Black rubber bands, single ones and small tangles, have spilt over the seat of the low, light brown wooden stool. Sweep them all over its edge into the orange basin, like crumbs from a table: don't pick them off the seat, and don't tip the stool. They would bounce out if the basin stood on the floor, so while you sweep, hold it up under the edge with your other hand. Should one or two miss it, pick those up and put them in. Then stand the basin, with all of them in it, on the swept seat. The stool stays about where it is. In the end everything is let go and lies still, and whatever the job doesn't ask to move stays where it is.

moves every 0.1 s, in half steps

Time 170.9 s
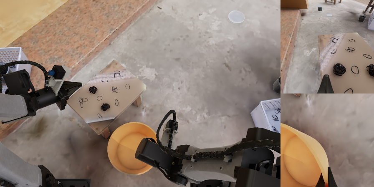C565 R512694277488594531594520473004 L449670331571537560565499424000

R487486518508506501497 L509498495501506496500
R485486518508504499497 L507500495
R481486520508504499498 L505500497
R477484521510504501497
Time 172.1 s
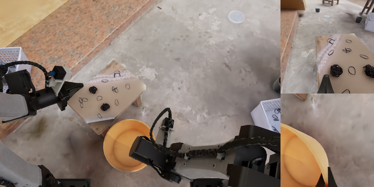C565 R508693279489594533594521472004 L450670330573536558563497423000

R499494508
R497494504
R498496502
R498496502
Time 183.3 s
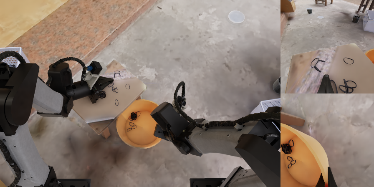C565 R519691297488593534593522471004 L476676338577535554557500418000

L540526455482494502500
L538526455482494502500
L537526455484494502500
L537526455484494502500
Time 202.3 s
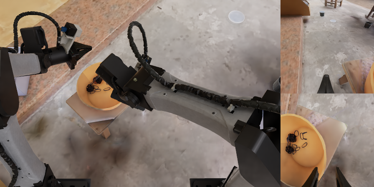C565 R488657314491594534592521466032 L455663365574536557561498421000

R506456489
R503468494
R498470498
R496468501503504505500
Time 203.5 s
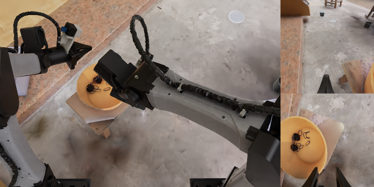C565 R489652313492593535591521464032 L455663365574536557561498421000

hold
hold
hold
hold
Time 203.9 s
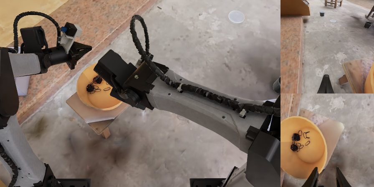C565 R489652313492593535591521464032 L455663365574536557561498421000

hold
hold
hold
hold
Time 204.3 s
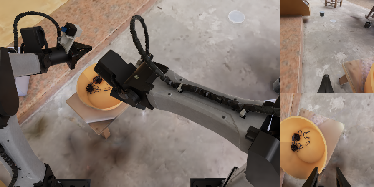C565 R489652313492593535591521464032 L455663365574536557561498421000

hold
hold
hold
hold
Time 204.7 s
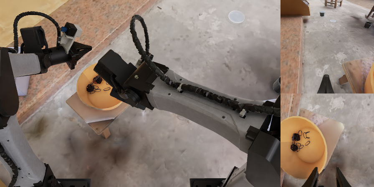C565 R489652313492593535591521464032 L455663365574536557561498421000

done
